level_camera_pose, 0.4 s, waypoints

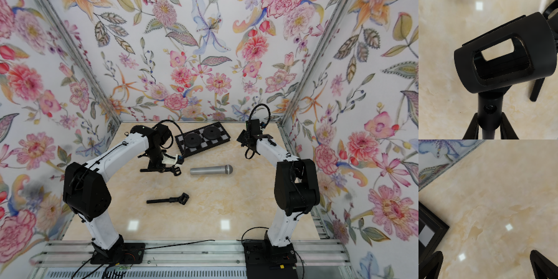R 228 684 546, 15 78 61, 83 24 -51, 94. L -227 675 377, -1 100 -2, 3 -2 -100, 25. Camera 796, 0 77 64, 100 0 0
R557671387515578561583524449094 L443669344499600498503498400025

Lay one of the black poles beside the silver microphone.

R569665381517573566581527448095 L458667342499600498505498400000
